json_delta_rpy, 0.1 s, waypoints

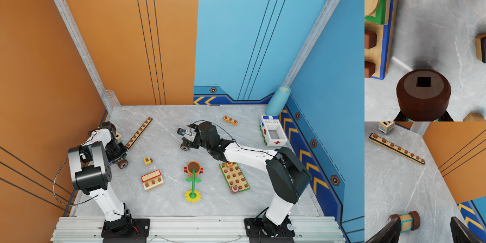R 389 42 169, 68 59 -43, 71 -38 60, 65. L 308 394 38, 2 -2 -100, 65 -76 3, 31. Camera -135 58 871, 65 1 -76, 0 -100 -1

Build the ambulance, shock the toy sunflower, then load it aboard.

{"right": {"position": {"x": -0.1, "y": 0.1, "z": 0.0}, "rotation": {"roll": 0.1, "pitch": -0.3, "yaw": 0.1}, "grip": 0.70}, "left": {"position": {"x": -2.0, "y": 2.0, "z": -12.0}, "rotation": {"roll": 1.5, "pitch": 0.9, "yaw": 0.0}, "grip": 0.00}}
